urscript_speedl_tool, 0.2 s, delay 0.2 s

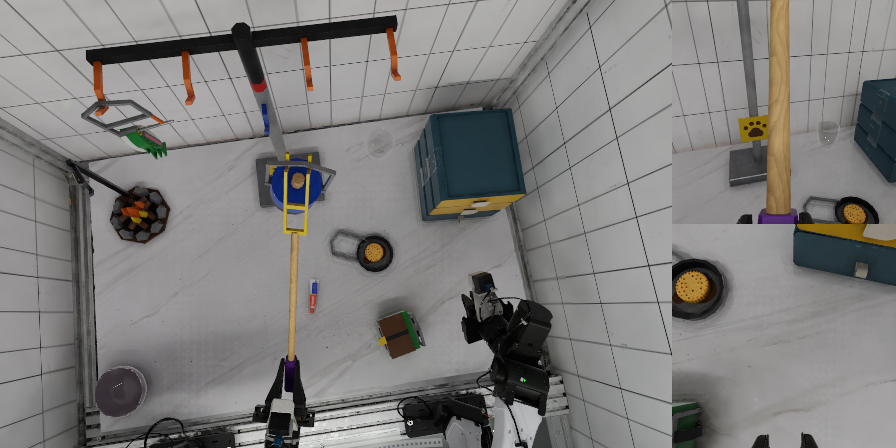R 289 972 26, -21 77 60, 95 1 31, 17. L -77 816 -96, 9 4 99, 100 2 -9, 20. Camera 1164, 0 98 19, 100 0 0

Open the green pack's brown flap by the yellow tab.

speedl(in_tool([0.000, 0.000, 0.000, 0.00, 0.00, 0.00]), a=5) # right
rq_move(209) # right
speedl(in_tool([0.009, 0.022, 0.054, 0.05, -0.01, -0.05]), a=5) # left
rq_move(230) # left
